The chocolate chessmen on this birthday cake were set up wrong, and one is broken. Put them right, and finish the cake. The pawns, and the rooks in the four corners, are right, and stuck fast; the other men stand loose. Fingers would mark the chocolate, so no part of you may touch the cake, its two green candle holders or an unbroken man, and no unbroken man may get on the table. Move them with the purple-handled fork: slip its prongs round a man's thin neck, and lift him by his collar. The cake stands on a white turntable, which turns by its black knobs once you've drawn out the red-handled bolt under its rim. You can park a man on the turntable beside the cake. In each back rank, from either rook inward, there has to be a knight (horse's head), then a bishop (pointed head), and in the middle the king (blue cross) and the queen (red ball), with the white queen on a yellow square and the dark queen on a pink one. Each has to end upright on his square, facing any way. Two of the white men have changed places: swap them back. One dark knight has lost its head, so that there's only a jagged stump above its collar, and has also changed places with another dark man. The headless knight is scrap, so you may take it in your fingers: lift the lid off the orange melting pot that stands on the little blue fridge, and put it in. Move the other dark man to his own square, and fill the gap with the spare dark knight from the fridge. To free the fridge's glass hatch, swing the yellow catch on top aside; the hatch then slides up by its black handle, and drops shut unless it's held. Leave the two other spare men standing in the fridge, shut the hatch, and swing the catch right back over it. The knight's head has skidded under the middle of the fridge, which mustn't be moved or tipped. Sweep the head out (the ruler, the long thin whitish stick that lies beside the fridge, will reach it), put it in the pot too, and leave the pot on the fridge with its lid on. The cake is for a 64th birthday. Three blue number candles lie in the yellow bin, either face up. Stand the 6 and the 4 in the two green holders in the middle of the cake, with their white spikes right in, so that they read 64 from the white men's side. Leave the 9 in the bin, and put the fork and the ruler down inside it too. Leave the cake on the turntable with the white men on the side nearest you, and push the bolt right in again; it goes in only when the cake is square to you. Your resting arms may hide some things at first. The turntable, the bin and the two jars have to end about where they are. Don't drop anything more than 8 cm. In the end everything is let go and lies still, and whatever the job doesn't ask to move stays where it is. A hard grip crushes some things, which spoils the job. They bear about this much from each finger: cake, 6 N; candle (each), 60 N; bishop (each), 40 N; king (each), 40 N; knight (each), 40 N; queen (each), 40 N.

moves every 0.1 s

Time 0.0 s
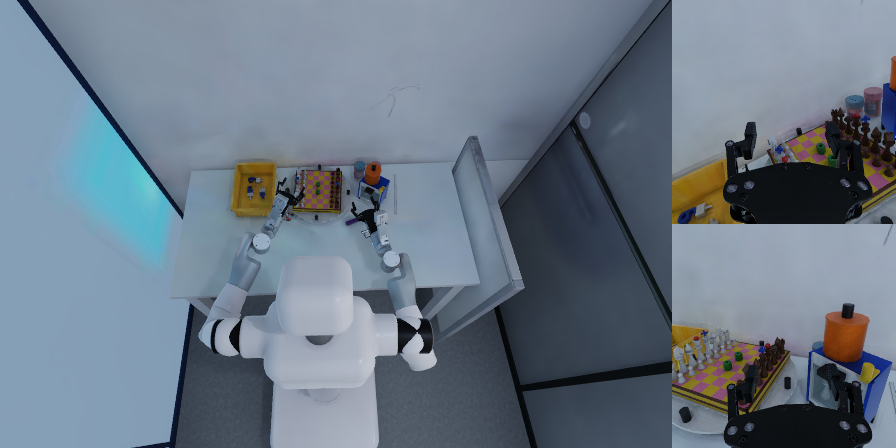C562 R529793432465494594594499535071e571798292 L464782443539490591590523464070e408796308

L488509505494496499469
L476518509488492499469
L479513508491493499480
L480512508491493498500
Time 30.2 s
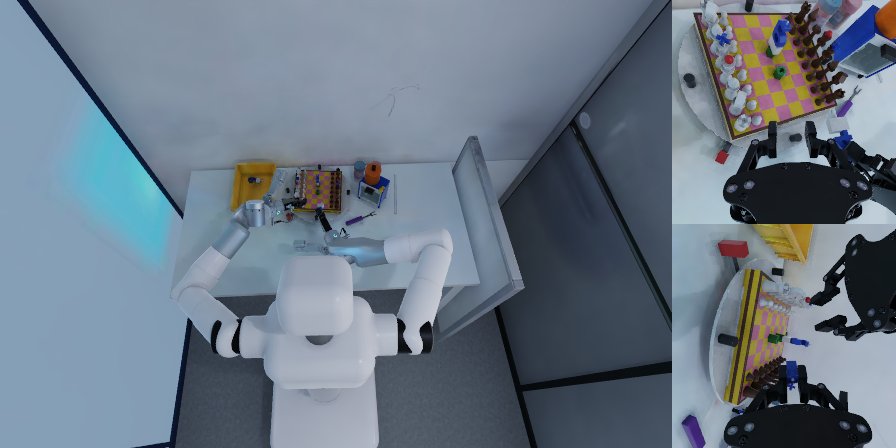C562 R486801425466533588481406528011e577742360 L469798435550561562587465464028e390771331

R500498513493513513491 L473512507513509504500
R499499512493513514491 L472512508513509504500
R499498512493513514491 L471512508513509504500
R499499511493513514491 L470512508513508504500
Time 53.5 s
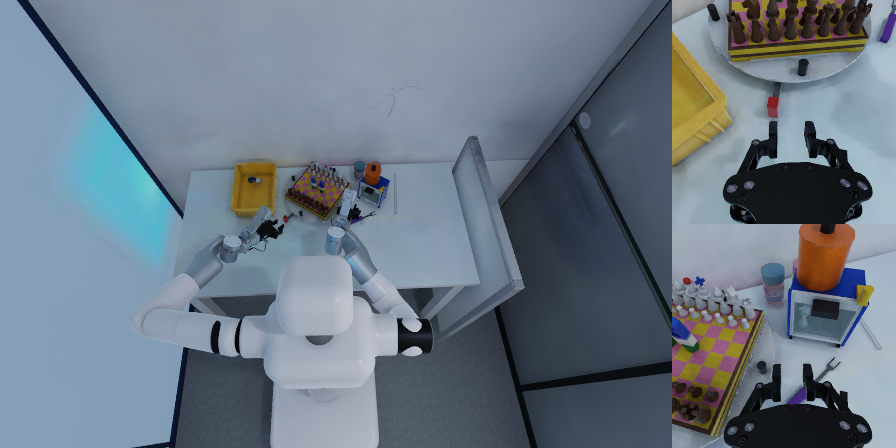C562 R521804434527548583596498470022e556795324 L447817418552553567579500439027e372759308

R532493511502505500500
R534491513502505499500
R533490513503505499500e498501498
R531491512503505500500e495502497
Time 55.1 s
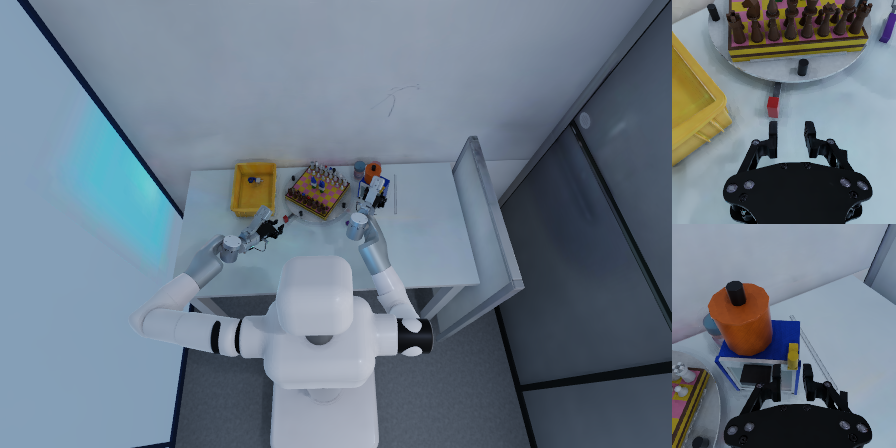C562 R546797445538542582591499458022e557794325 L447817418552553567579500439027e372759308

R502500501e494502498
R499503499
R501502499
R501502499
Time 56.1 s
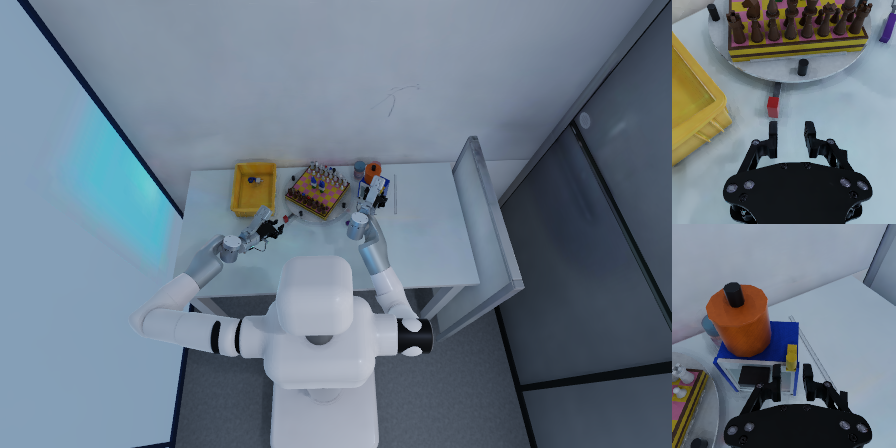C562 R546797445538543582591500458022e556794325 L448817418551553567579500439027e372760309

R504503507 L530498502500502500500
R506503509 L541496502500504499500
R505501506 L526496502
R505501506 L525496502
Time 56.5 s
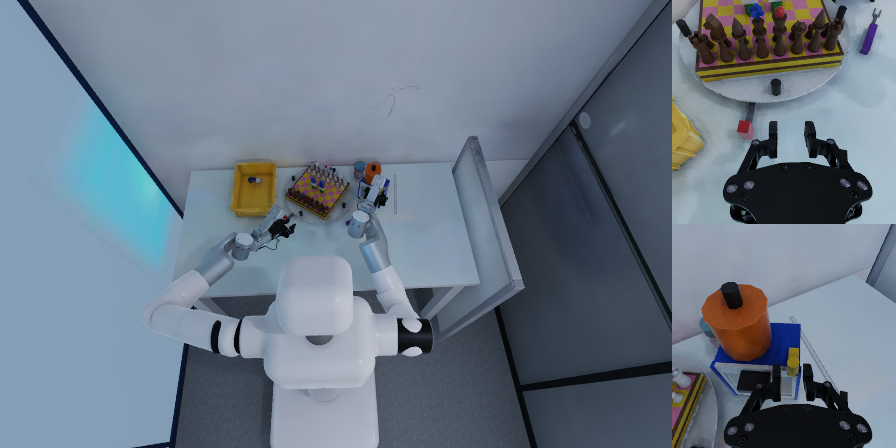C562 R547799447538543582591500458022e556794326 L459816419554553566578500437027e376765314

R505502508 L531498503500502501500
R507503509 L541496501500504500500
R506501506 L524496503
R507499502501497499500 L524497502501502500500
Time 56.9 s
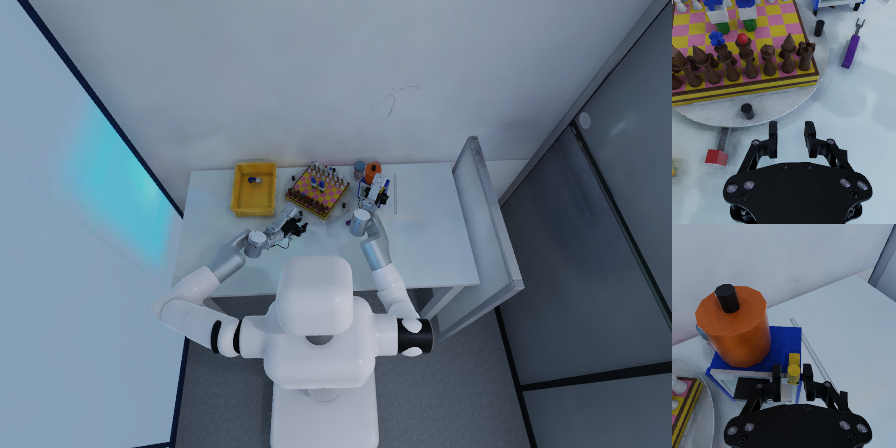C562 R548800450537543582591500459022e558793327 L472815419556553564575500434027e381769319

R508498500501493500500 L530499503
R510500497500492499500 L538497502500503500500
R508499498500495499500 L524498502
R507499499500493499500 L523498504500502500500e516511510
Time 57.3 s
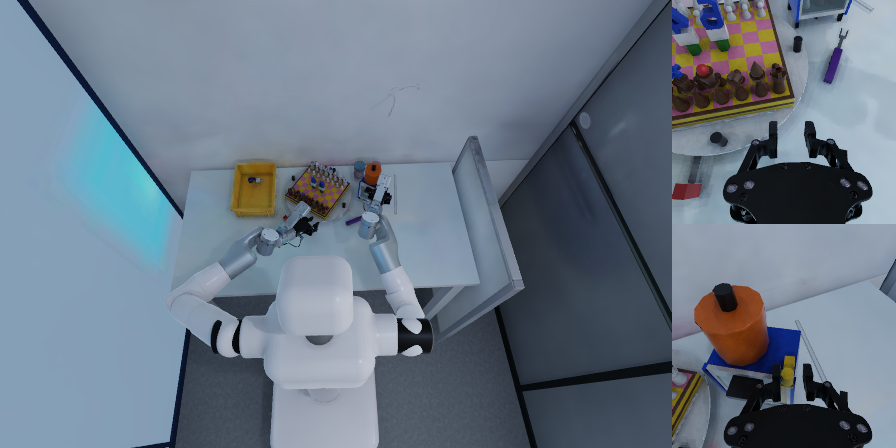C562 R550800450528543586595500469022e565793324 L483815420557554562573500432027e387773325

R508499500500490500500 L530501505
R512499499500489499500 L539499504500502499500
R510499499501494499500 L524500503
R510499500501494499500 L522502505500502500500
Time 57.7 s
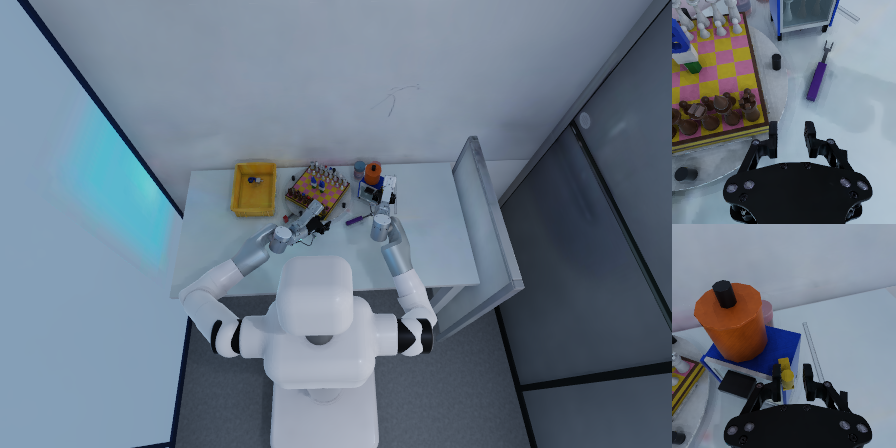C562 R552800450516542589598500483022e574791321 L495815422559553561572500430027e396778330

R506500502500489500500 L529505508500502501500
R511499502500489499500 L537505507500503500500
R509499501500494498500 L523503505
R509499502500493499500 L521507507500502501500
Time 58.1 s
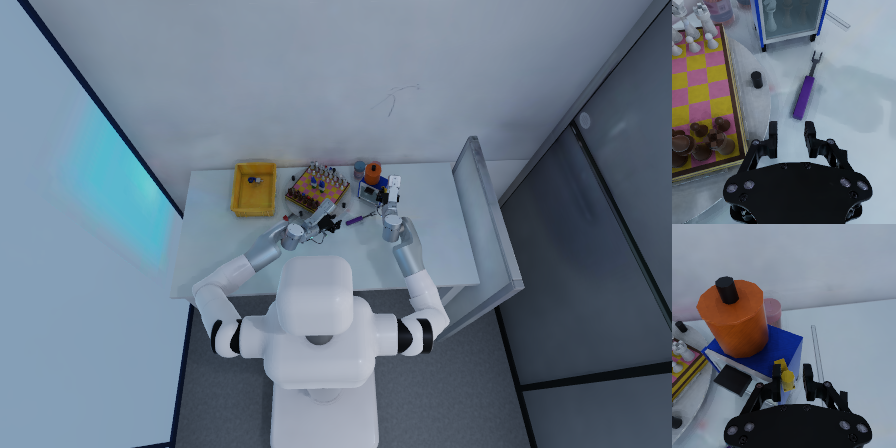C562 R554800450503543590600501497022e583788319 L506817425560554559570500429027e404780335

R506499504500489500500 L527511511500503501500
R512499504500490498500 L533511510500503500500
R509498503501494499500 L521508508
R507499503501498499500 L517507506500502500500
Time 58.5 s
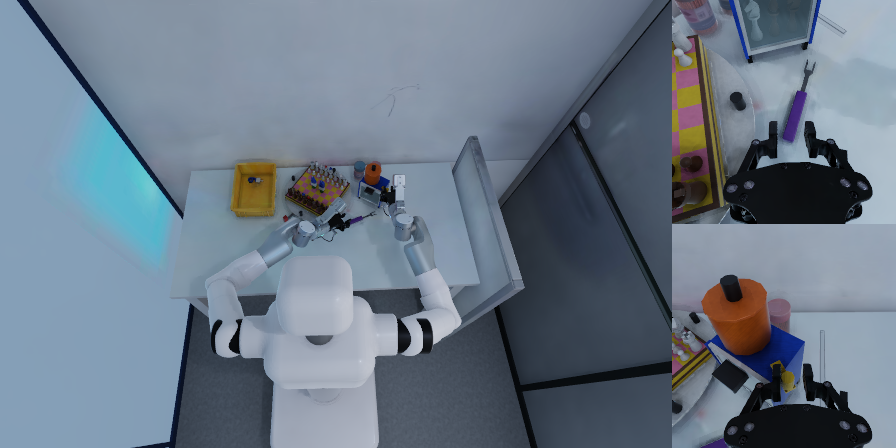C562 R556800452492542590600500509022e589784319 L516821428562554557568500427027e413780340

R503500502500499499500 L516508507
R503499501 L515507506
R503499501500499499500 L513506505
R502499501 L511504504500502500500
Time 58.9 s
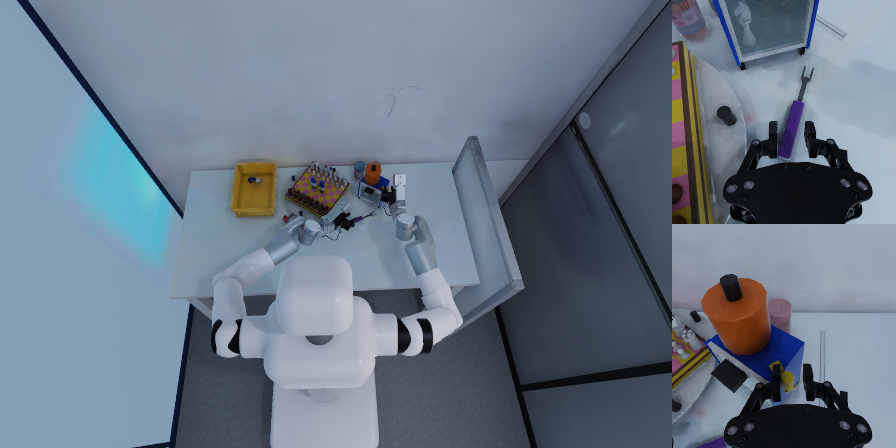C562 R556800452490542590599500511022e590783319 L521824431563554556567500426027e418780343

R502499501 L509503503
R502500501 L507503504
R502500501500499500500 L507503503
L508502502
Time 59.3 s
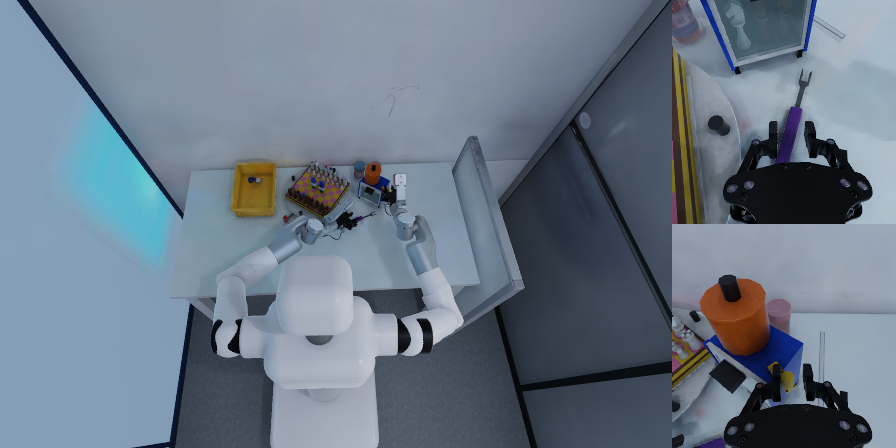C562 R557800452490542590599500511022e591783319 L523826432563554556566500425027e421780344

L508502502
L506501502
L502500501
hold
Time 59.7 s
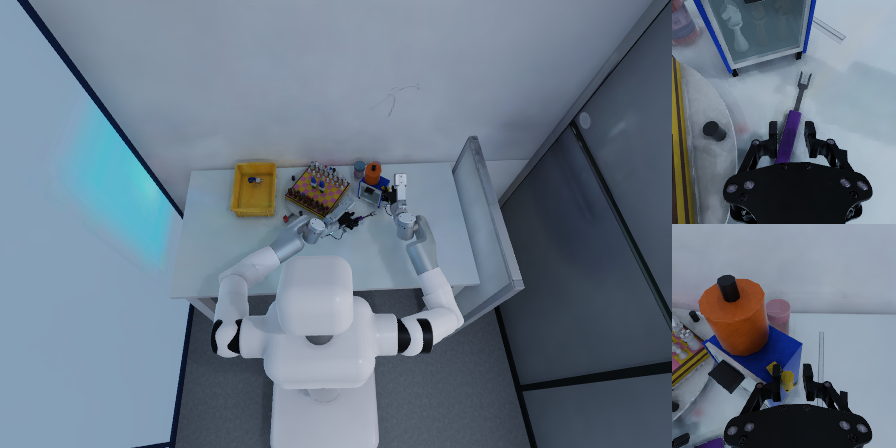C562 R557800452490542590599500511022e591783319 L525826433563554556566500425027e423780344

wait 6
R498499499 L504511503500498500505
R496499498 L506522506500495500505
R497493488500499500508 L505524503499495501500
R497488478500499500508 L503519501
